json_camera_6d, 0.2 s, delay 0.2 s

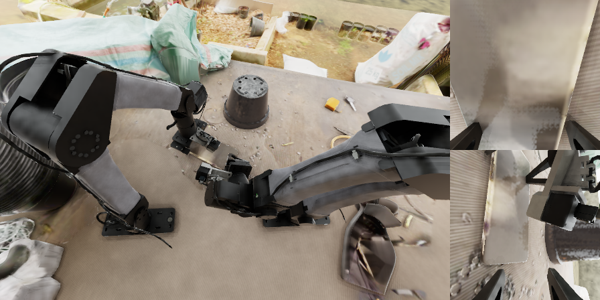R 14 41 562, -22 -50 84, 26 -86 -44, 46. L -121 -25 651, 1 45 89, -46 80 -39, 87. Camera 560, 3 -52 -85
{"right": {"position": [0.014, 0.041, 0.562], "rotation": [-0.940, -0.121, -0.319, 0.261, -0.857, -0.444], "gripper": 0.046}, "left": {"position": [-0.121, -0.025, 0.651], "rotation": [0.889, 0.406, -0.214, -0.459, 0.797, -0.392], "gripper": 0.087}}

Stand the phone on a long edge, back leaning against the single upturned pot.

{"right": {"position": [0.014, 0.041, 0.562], "rotation": [-0.940, -0.121, -0.319, 0.261, -0.857, -0.444], "gripper": 0.046}, "left": {"position": [-0.120, -0.020, 0.661], "rotation": [0.889, 0.407, -0.212, -0.459, 0.800, -0.386], "gripper": 0.079}}
